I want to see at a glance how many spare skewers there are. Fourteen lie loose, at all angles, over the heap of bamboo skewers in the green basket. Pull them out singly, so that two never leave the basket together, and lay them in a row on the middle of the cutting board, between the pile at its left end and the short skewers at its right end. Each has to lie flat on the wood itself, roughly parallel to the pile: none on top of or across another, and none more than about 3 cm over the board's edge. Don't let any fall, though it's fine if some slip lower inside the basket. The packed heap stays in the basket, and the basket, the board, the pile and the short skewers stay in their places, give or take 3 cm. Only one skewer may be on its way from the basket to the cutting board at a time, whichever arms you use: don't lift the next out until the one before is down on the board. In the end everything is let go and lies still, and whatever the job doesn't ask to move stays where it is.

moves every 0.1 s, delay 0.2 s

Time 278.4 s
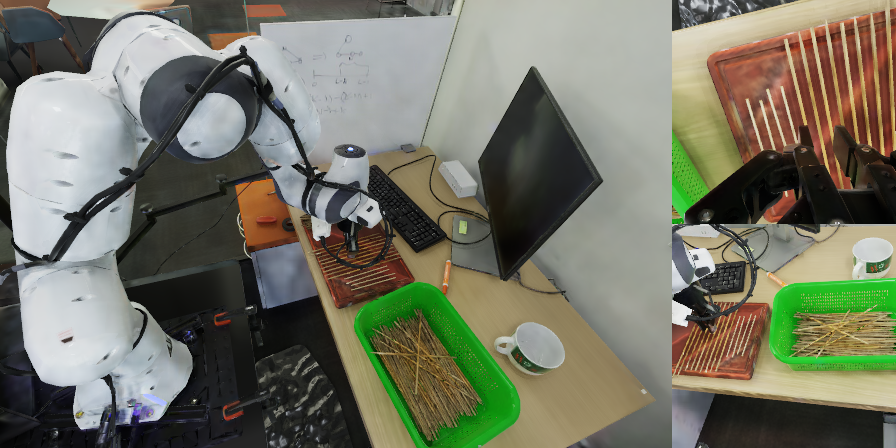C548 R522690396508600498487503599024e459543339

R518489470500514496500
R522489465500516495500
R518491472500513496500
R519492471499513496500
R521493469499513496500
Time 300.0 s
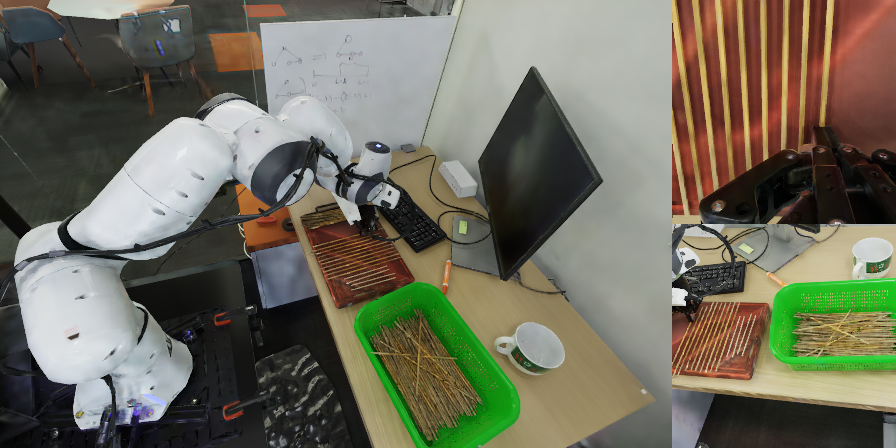C548 R536711433499600499462500592003e474577358

R498499499
R498499499
R498499498
R498499498
R498499498
R498499498
R498499498
R498499498
R498499498
R498499498
R498499499
R499498499
R499498499
R499498499
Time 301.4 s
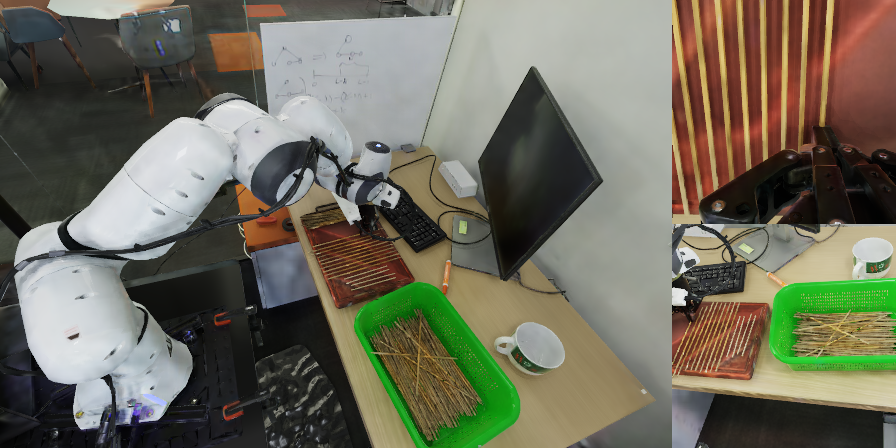C548 R536711433500600499462500592003e474577358

R499498499500500500514
R500498500500500500506
R500499500500500500505
hold
hold
hold
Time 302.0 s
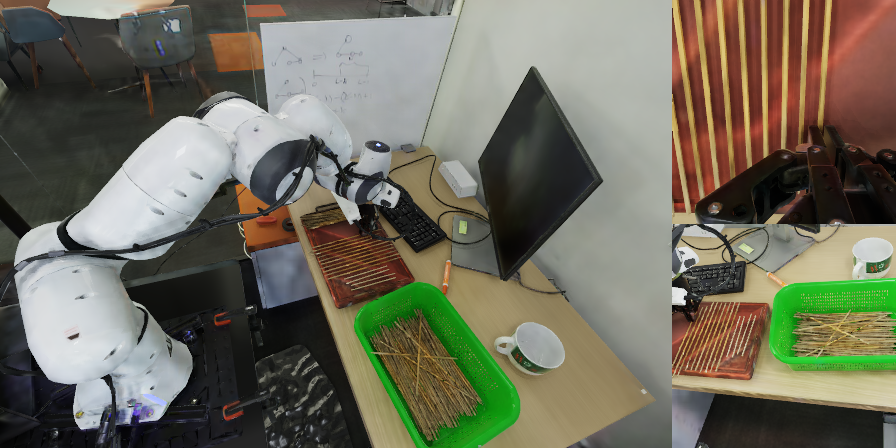C548 R536710432500600499462500592008e474576358

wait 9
R502477497500503501500
R503454495501505501500
R509441477500510501516
R511437457500515503516
R511448447500516504513
R509462444500515504500
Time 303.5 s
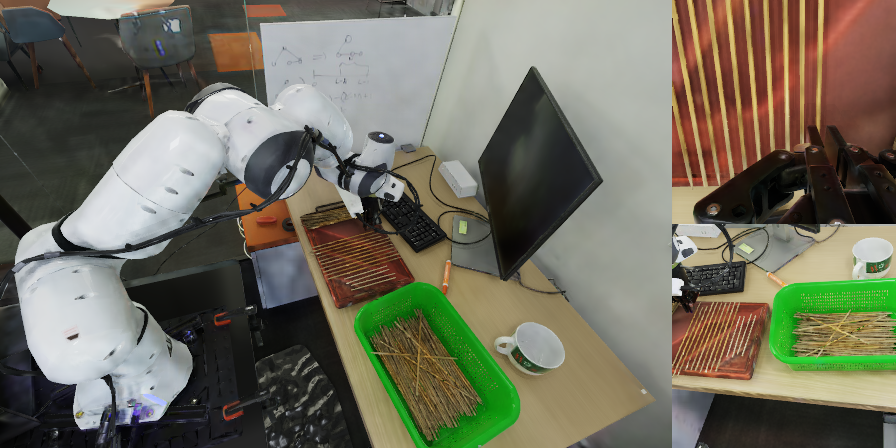C548 R539701431501600500467500594015e473571356

R506472447500514504500
R499483463500510504500
R499484467500510504500
R501483467501510504500
R504480463501512504500
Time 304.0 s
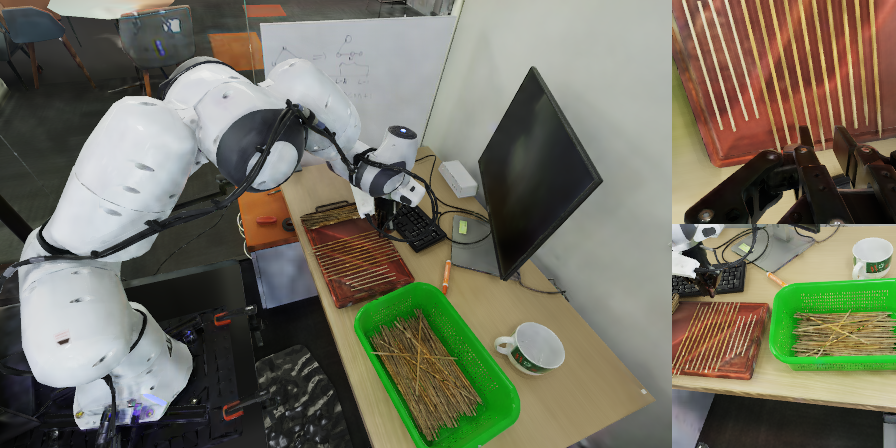C548 R546688415501600500483500599024e471558347

R503482469501509503500
R504482466501510503500
R504482465501511504500
R506482461501512504500
R504485469501509504500
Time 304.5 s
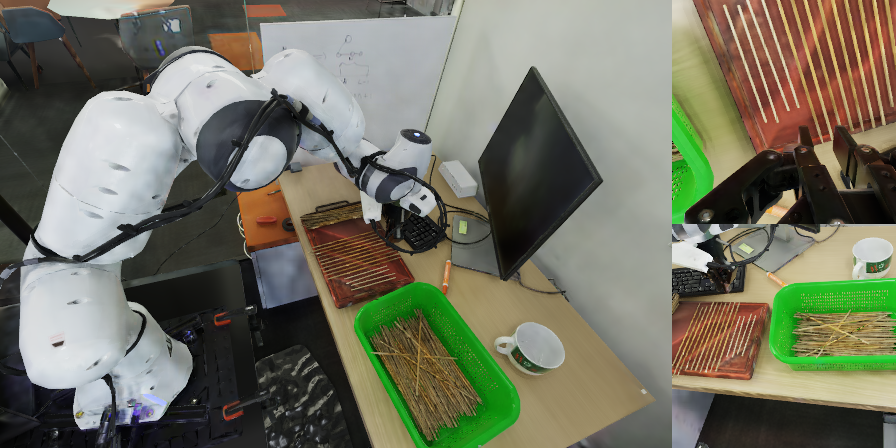C548 R550682403500600500495500600024e470553341

R505488467501509503500
R505491466502510503500
R507493461502512504500
R505494469502509503500
R507497468502510503500
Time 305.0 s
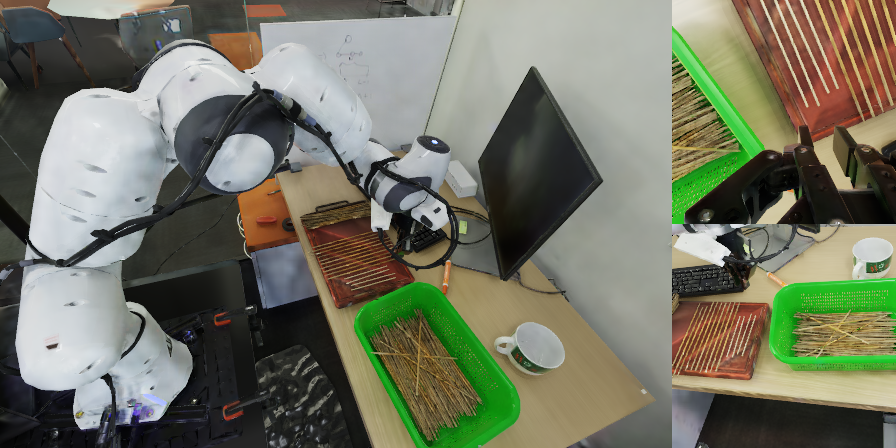C548 R556678388499600500509500600024e469549336

R507501467502510503500
R509504463502511503500
R507503471502509503500
R509506471502510503500
R511509470502510502500
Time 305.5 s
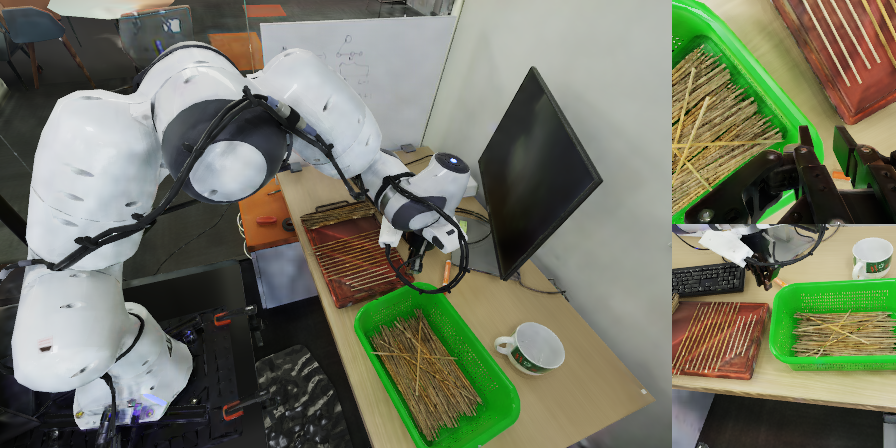C548 R560678375498600500521500598024e470548332

R513514467502511502500
R511513474502509502500
R513516473503510502500
R516519472503511501500
R519521468503512501500
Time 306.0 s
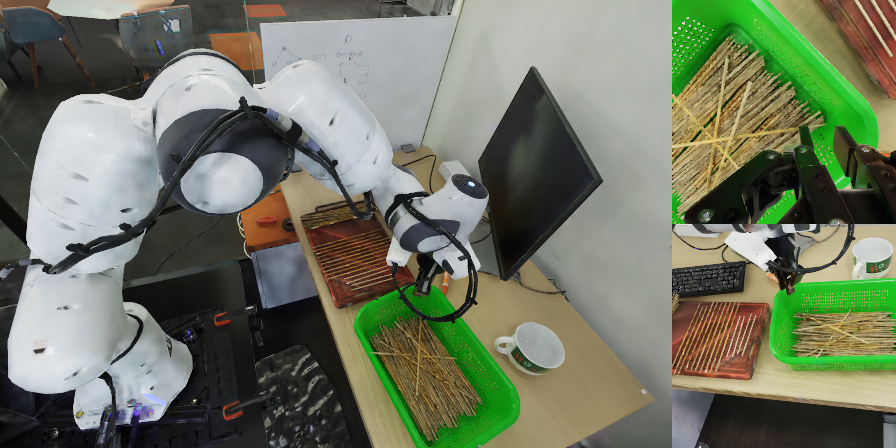C548 R565680359497600500534501594024e472549328

R518518476503509500500
R521519475503509500500
R523519474503510500500
R526520470503512500500
R524518477503509500500
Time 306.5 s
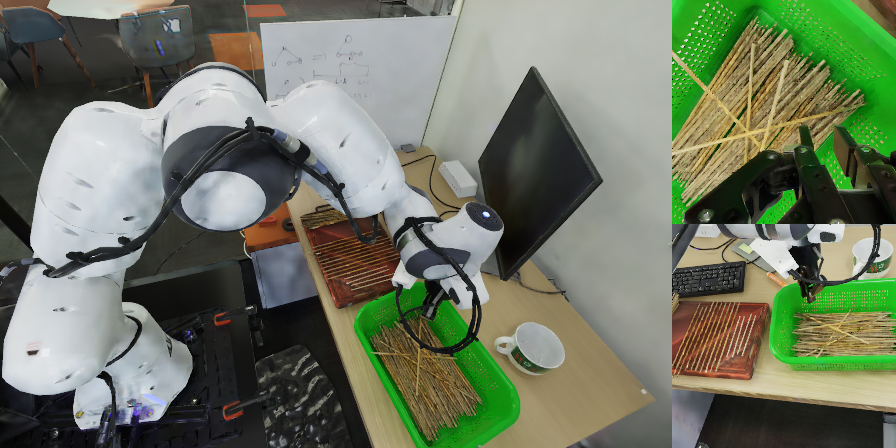C548 R568684346495600501545501589024e476551324

R525520475503510500500
R526522474503510500500
R527523472502511500500
R525521476502509500500
R522523481502507500500
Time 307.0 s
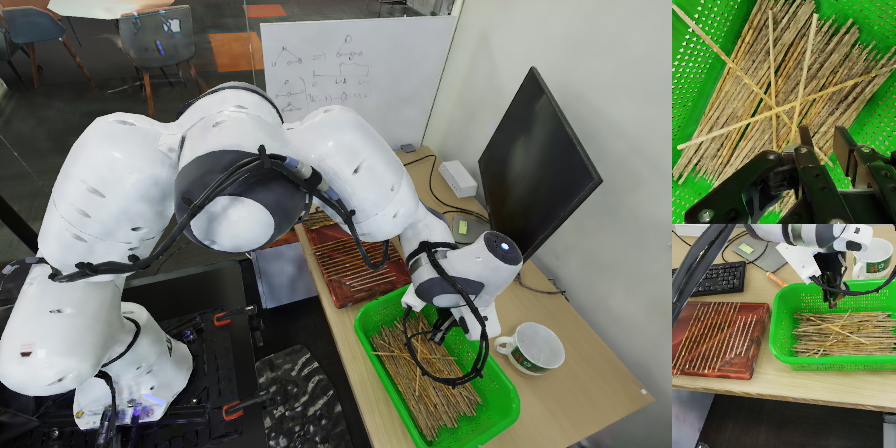C548 R573689334495600502556501583024e480555321

R520523488503506500500
R518523491503505500500
R517521493503504499500
R516519495502503499500
R516517496502503499500
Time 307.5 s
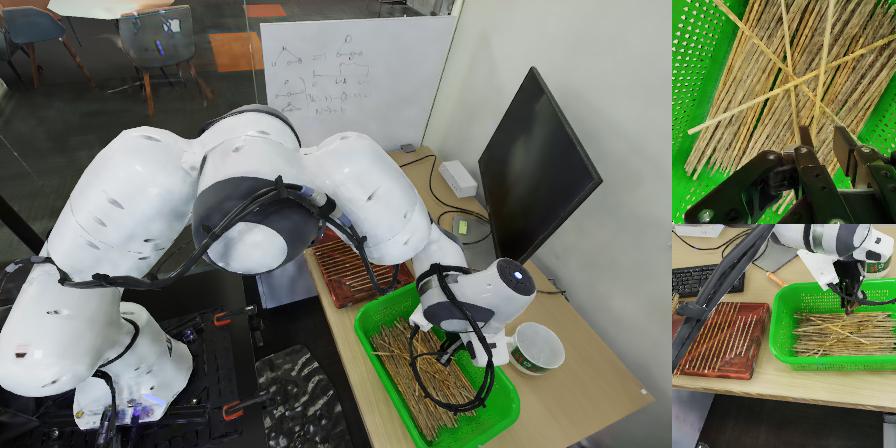C548 R577695325494600502563502578024e484559319

R515516498502502499500
R515515498503502499500
R514515497503502499500
R514515497503502499500
R514513499503502499500
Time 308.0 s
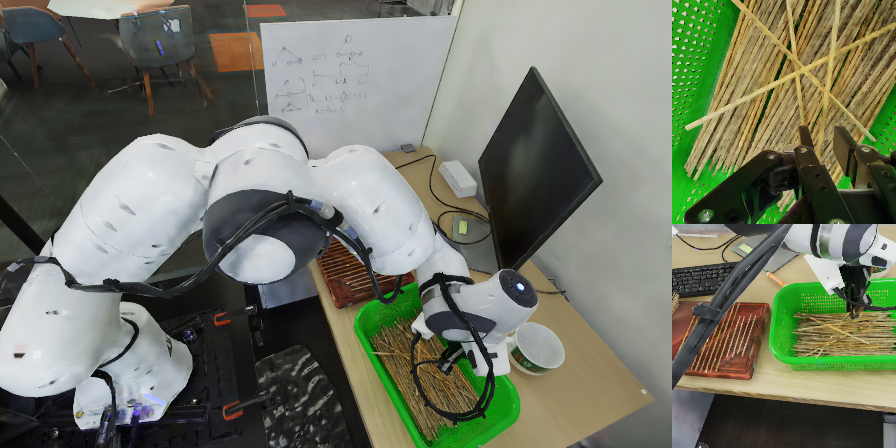C548 R578698322494600502565502576024e486562318

R513511501503501499500
R512509503
R511508504
R511507504
R510507504
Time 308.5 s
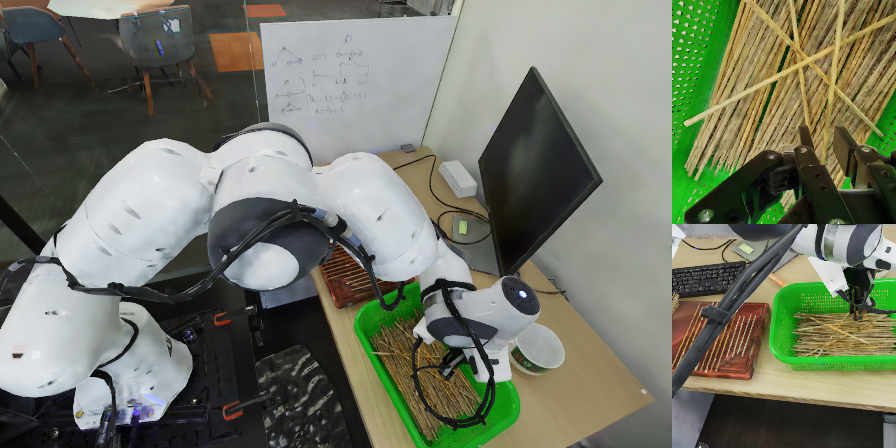C548 R579700320494600502566502575024e487564317

R509507504
R506506503
R504504502
R502501502
hold
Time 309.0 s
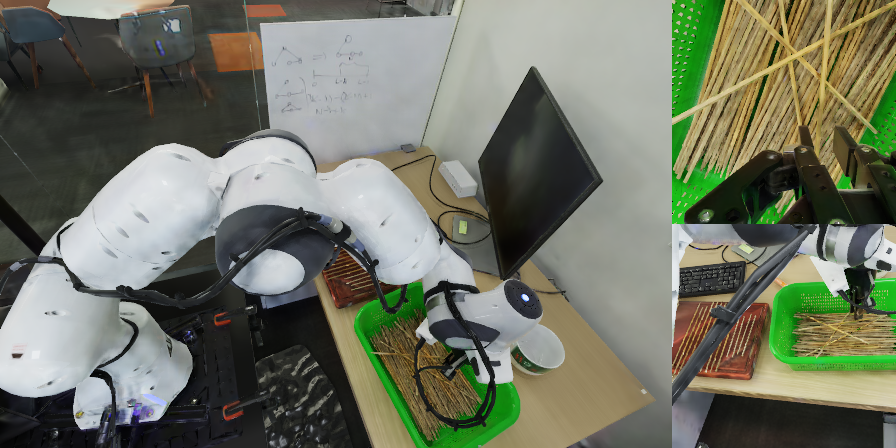C548 R581701321495600504567500574024e488566317

R499498501
R498498500
R498498500
R498498500
R498498500
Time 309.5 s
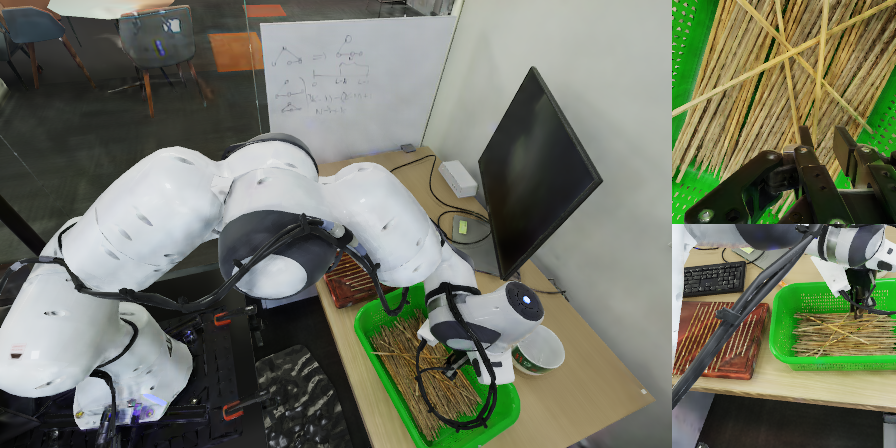C548 R582702322495600505566500575024e489567317

R498498500
R498498500
R498498500
R498498500
R498498500
R498498500
R498498500
R498499500
R497499500
R497500500
R497500500
R498500500
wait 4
R500505500
R499510500
R499513500
R501514500
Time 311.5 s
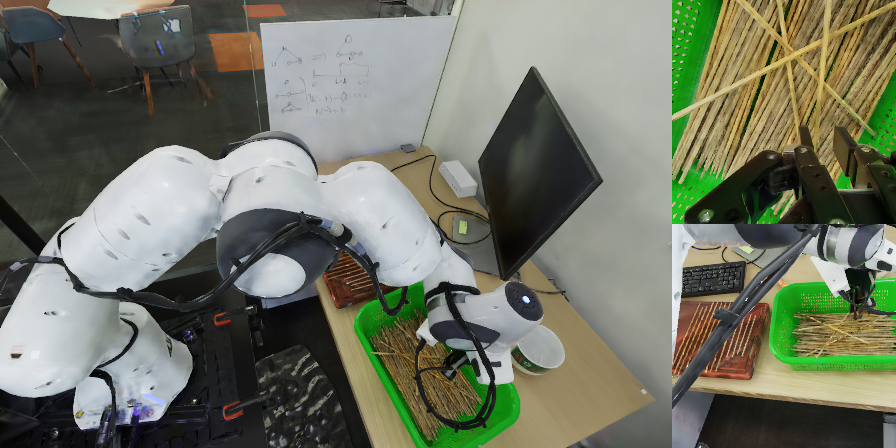C548 R581702322495600505566500575024e488566317

R503515500
R505517500
R506518500
R507516500
R507515500
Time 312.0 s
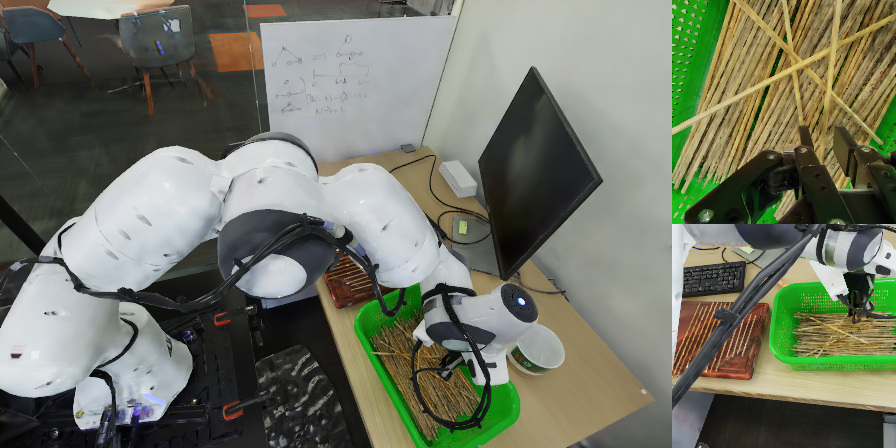C548 R579704322493600505566501575024e489567317

R508514500
R508512500
R509511500
R509510500
R509510500
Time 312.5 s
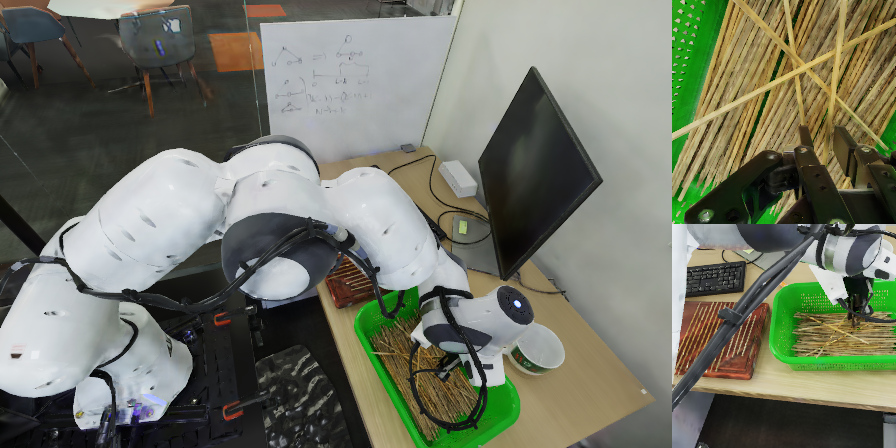C548 R579706322493600505566501575024e489568317

R509510500
R509510500
R508509500
R507506500
R506503500
R504500500
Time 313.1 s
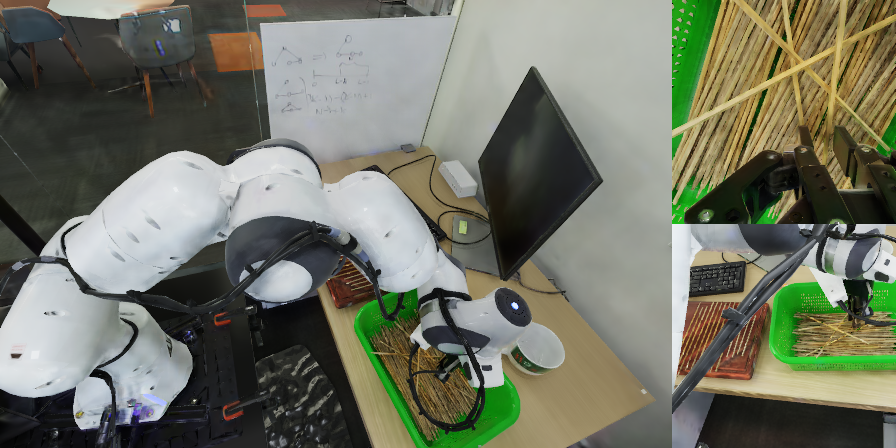C548 R580708322494600505566500575024e490569317

R502499500
hold
R499499499
R498499499
R498499499
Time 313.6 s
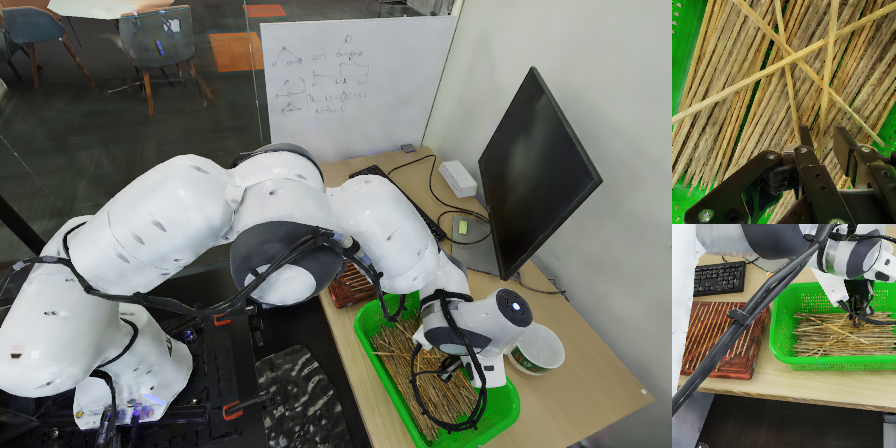C548 R582709322495600505566499575024e491571317

R498499499
R498499500
R498499500
R498499500
R498499500
R498499500
R498499500
R498499500
R498499500
R498499500
R498499500500500500476
R498499500500500500476
R498499500500500500479
R498499500500500500488
R498499500
R498499500
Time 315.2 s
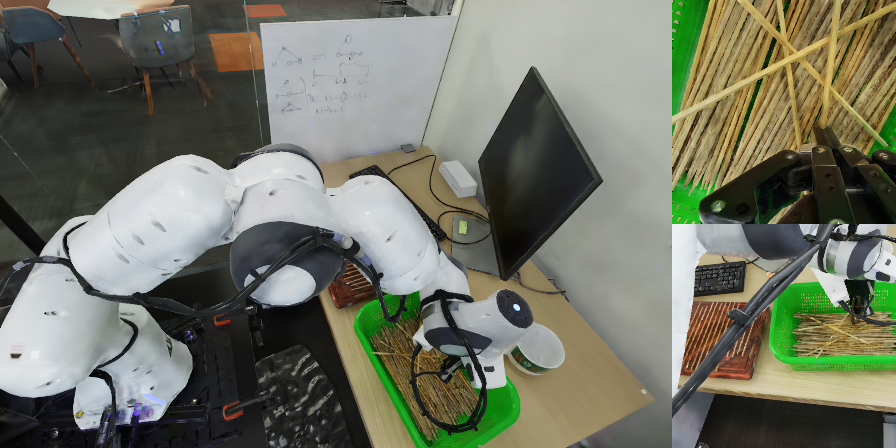C548 R582709322495600505566500575003e491571317

R498499500
hold
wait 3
R490494511
R481490521
R474487528
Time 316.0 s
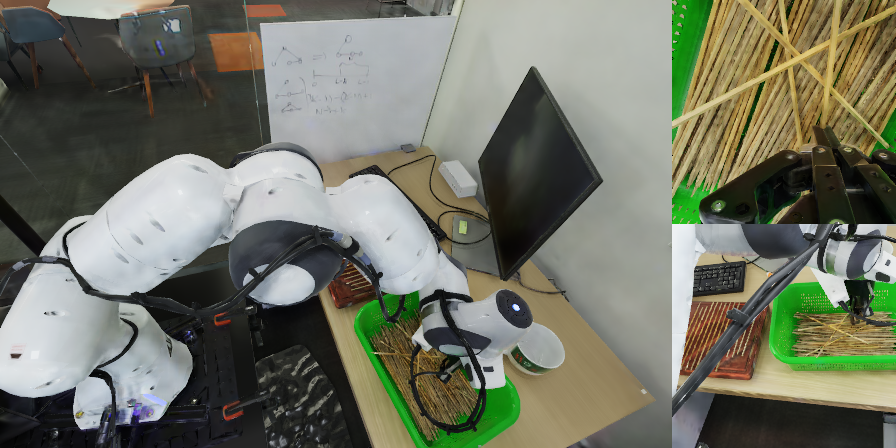C548 R581709322495600505566500575003e490570317

R483470527499498498497
R493455523498496497497
R495447517498490495497
R490446511497484494497
R482449508496479494497
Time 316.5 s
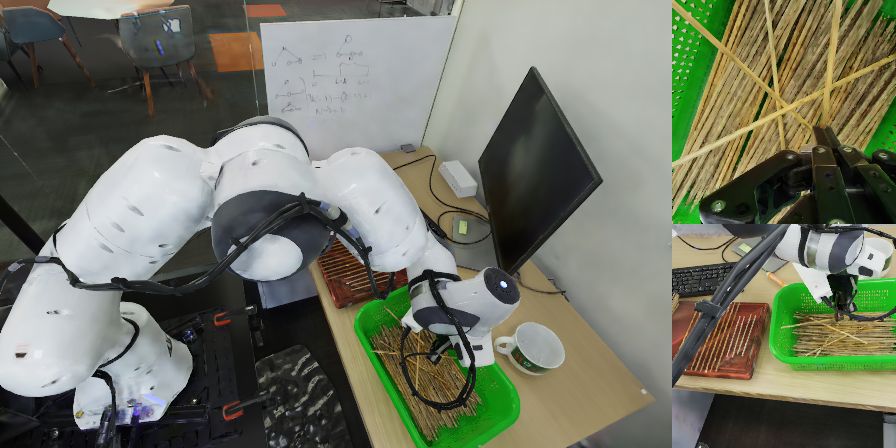C548 R575703330494600506563499578003e486563320

R477452507496476494497
R477454508496475493497
R478455509497474493497
R479455510497474492497
R480455510497474491497
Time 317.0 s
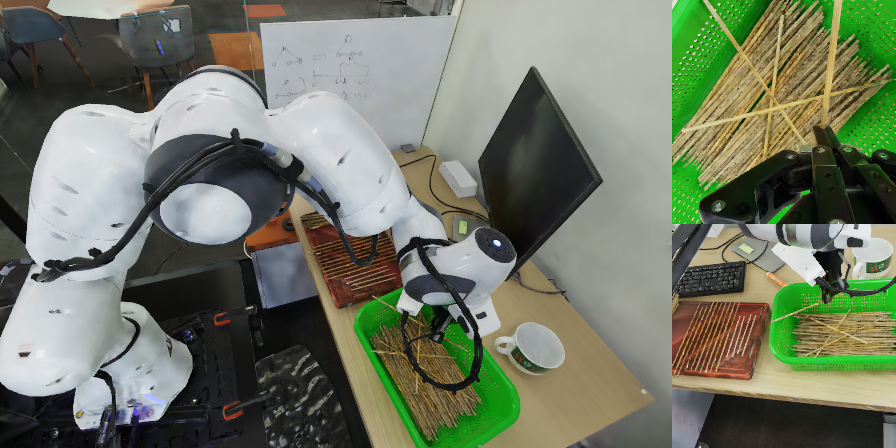C548 R569682336499600505540496592003e474548320

R481455510497474491497
R482454510497474491497
R483454510497474491497
R483454509497474491497
R483454509497474491497
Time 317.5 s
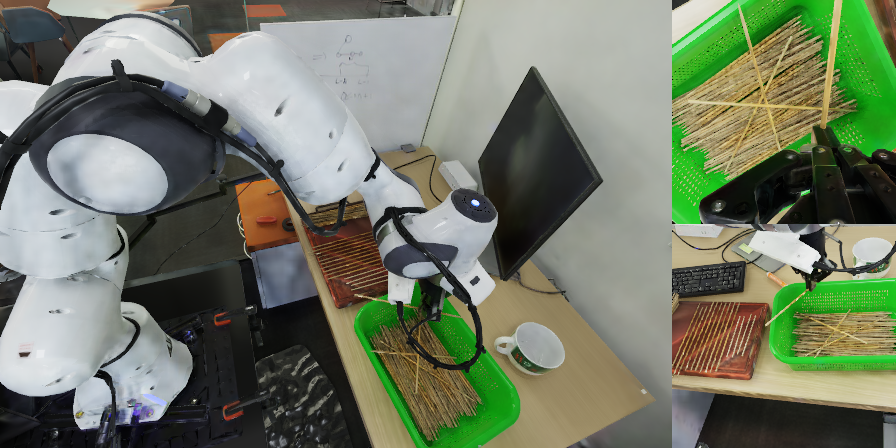C548 R561668340504600505511495599003e461538317

R483454509497474491497
R484453509497474491497
R484453509497474491497
R489466505498482494497
R494479501498489496497
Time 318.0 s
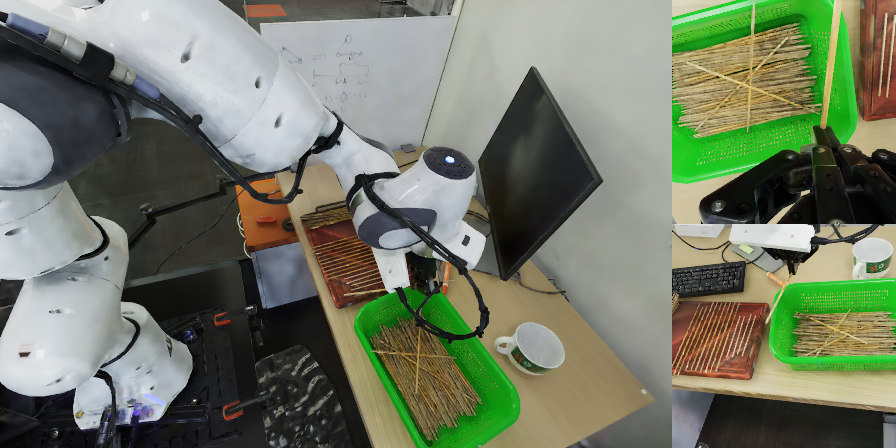C548 R554651346511599506478496597003e446529314

R499491498498495498497
R503497498
R505499499
R507499499
R507498499
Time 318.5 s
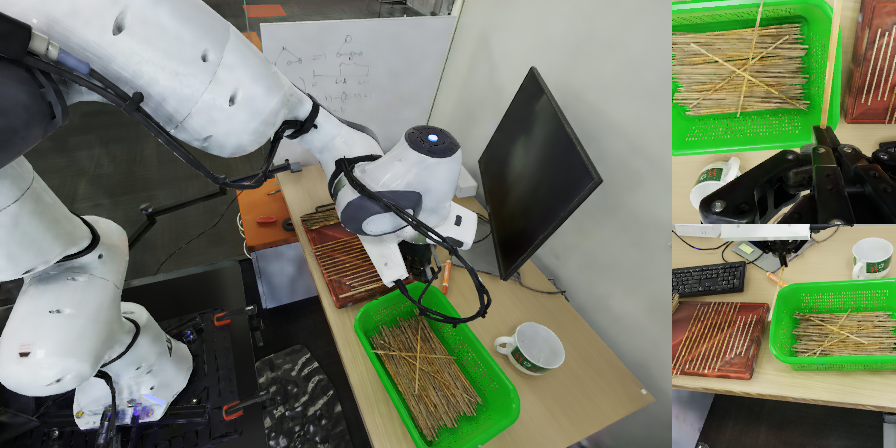C548 R549643347515599507463499593003e437527313

R507498500
R507498500
R506499500
R505500500
R503502500
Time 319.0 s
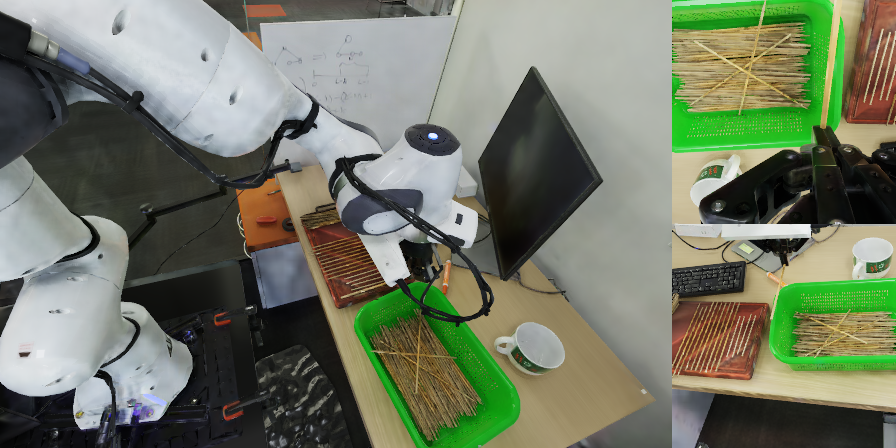C548 R550643346515599506461500592003e437527313

R503502500
R502503500
R501502500
hold
hold
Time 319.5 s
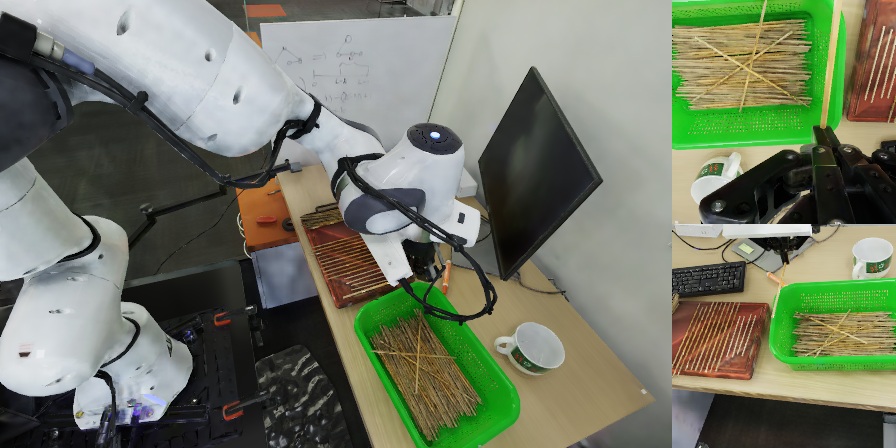C548 R551643347516599506461500592003e438527313

hold
hold
R496506513
R493513526
R491519539
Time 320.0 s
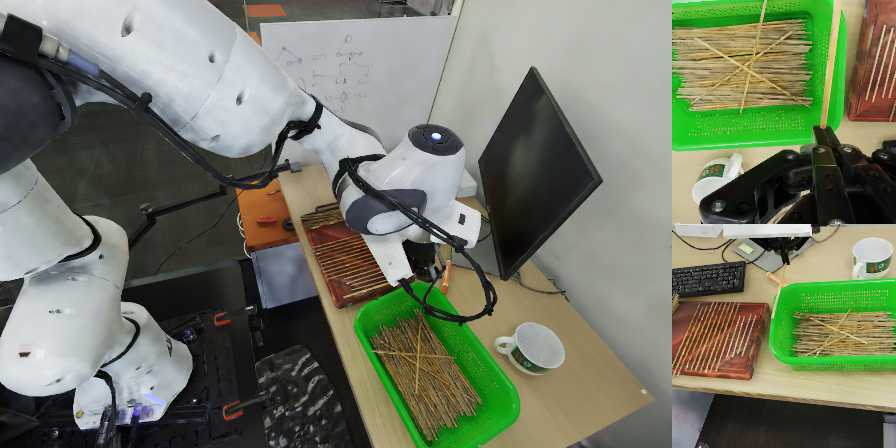C548 R551643347515599506462500593003e439527313

R493518535
R494519537
R495520537
R494522541
R496517535
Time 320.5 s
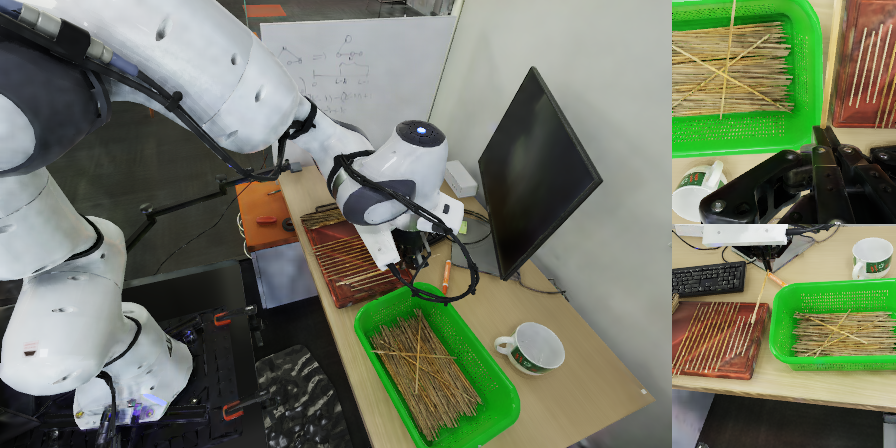C548 R548648356514599505462500593003e441528315

R496518537
R496519538
R495521543
R497517535
R496518537
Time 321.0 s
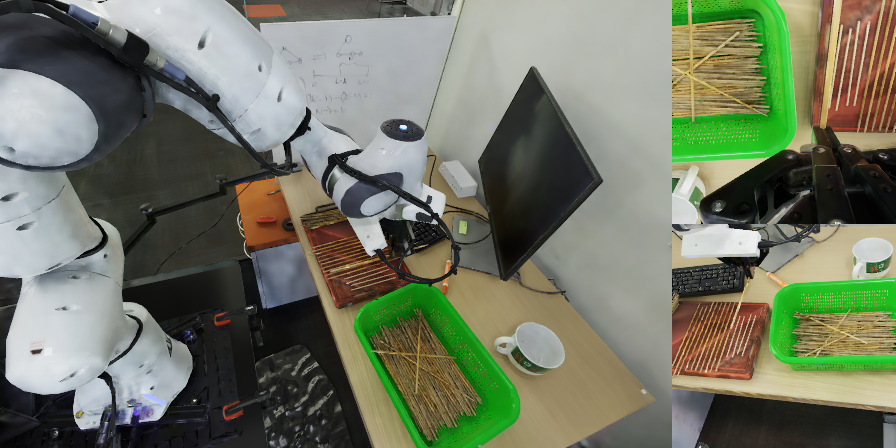C548 R544655368514599505462501593003e445530319

R497519539
R495521544
R496517537
R496519538
R496519539
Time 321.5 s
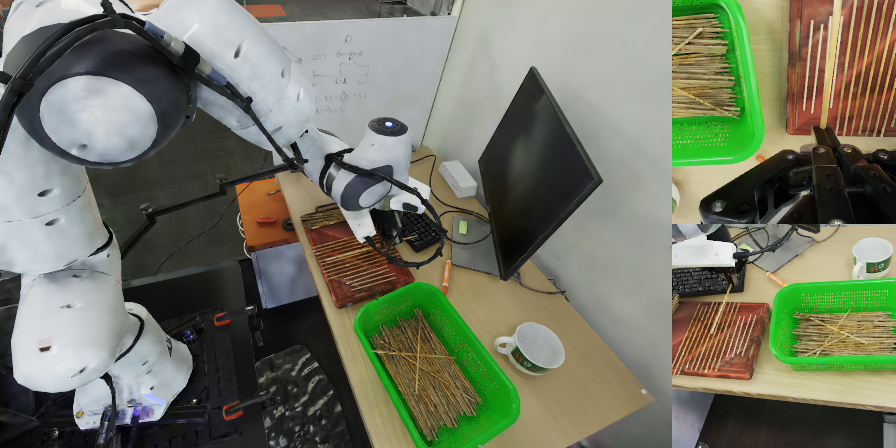C548 R541662383514599504462501593003e450533325

R495521544
R496517537
R496519539
R496520540
R495521544
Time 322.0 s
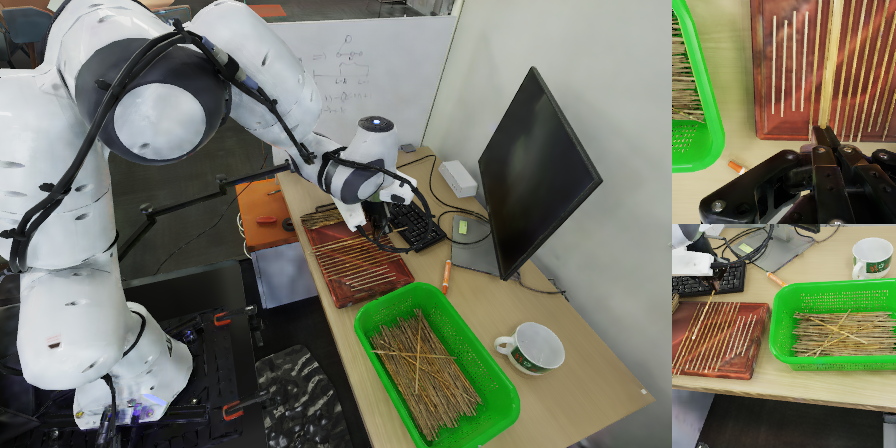C548 R538669395514599504462501593003e455537331

R497518536
R497519537
R498521537
R497524541
R498520535
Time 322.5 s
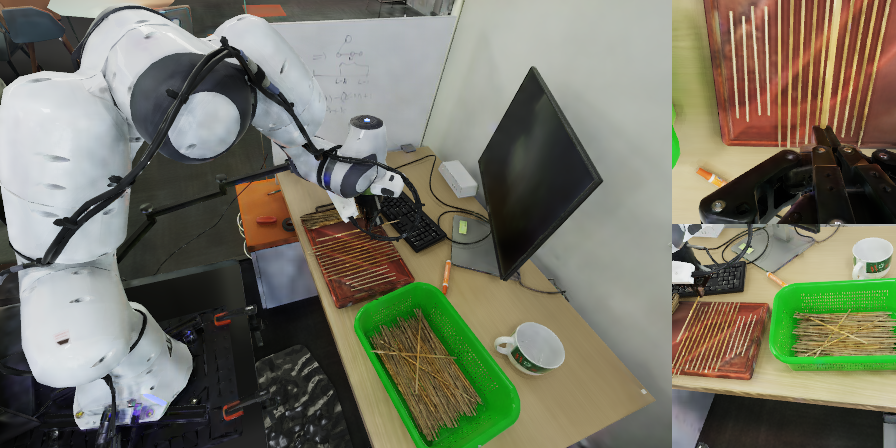C548 R535675408514599505462501593003e459542338

R497523536
R498526536
R498529539
R499524532
R499529531
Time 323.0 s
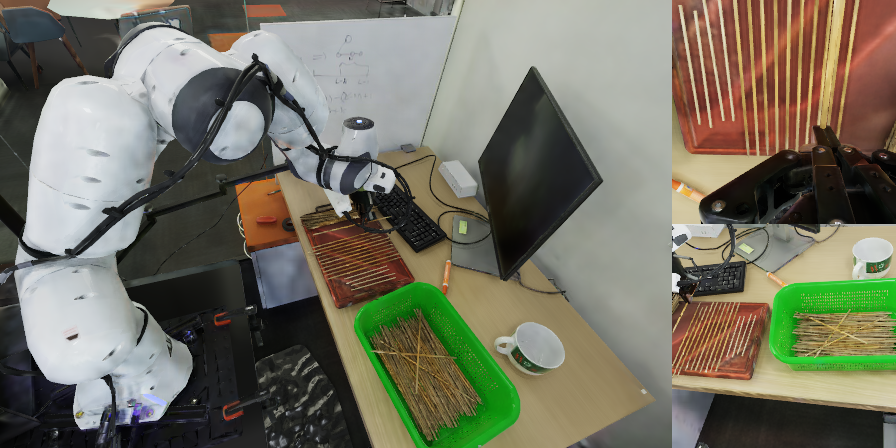C548 R532684419514599504462501593003e462549346

R500533529503500498497
R500536529503500498497
R500531525
R501529520
R503525515
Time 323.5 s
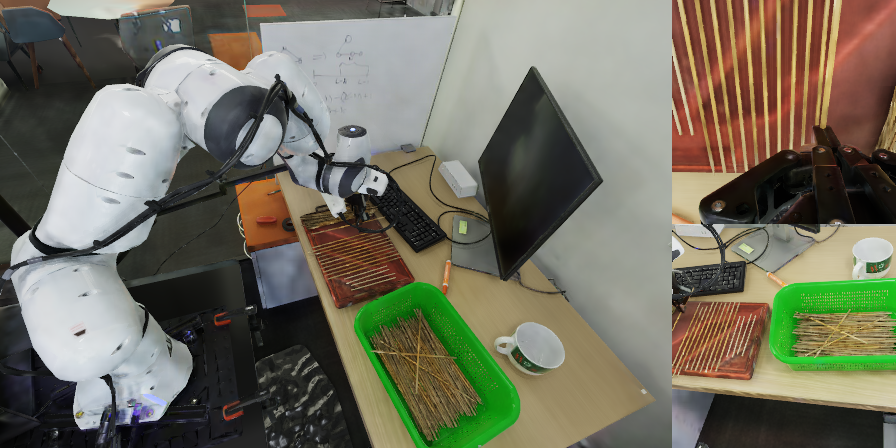C548 R530693428514599505463501593003e464557353

R504522512
R504520510
R503517509
R502513509
R502511509
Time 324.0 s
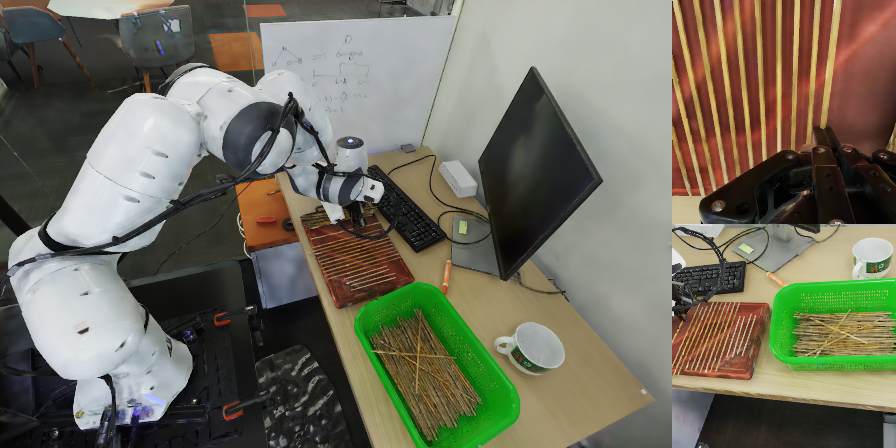C548 R530704431514599505463501593003e466565358

R501509509
R501509509
R501509508
R501506508
R502504507
